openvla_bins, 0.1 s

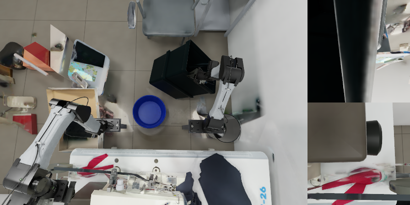R -360 354 624, -3 61 79, -100 -4 -1, 92. L 257 -201 1184, -71 -17 68, -35 92 -14, 15. Camera 1705, 0 -16 -99

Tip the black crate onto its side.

128 128 128 128 128 128 255 132 134 129 128 127 127 0
